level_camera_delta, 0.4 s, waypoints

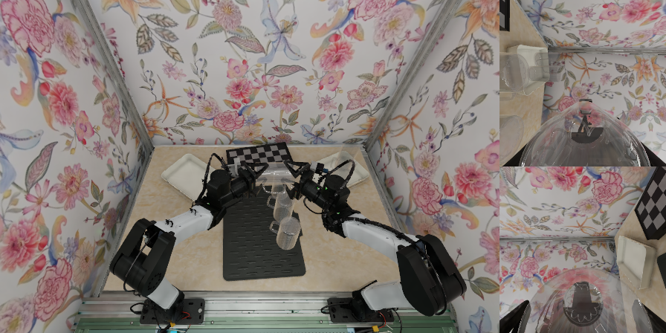R 125 636 499, -71 3 71, 1 100 -2, 91. L 51 639 499, 82 3 57, 1 -100 4, 73. Camera 901, 0 77 64, 100 0 0

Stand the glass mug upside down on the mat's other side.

R572505484495501474501 L456503510506489521459
